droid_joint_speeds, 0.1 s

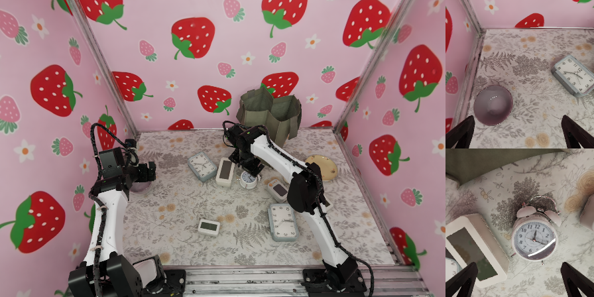R joints 37 138 134 -78 9 77, 412 -28 108, 19 -4 -98, -65 -76 -9, 95. L joints 18 68 58 -33 13 12, 339 377 229, 76 0 -65, 0 -100 0, 95. Camera -135 56 886, 65 2 -76, 0 -100 -2

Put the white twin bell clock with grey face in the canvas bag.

[0.03, 0.17, 0.21, -0.15, 0.02, 0.14, 0.00, 0.00, 0.00, 0.00, 0.00, 0.00, 0.00, 0.00]
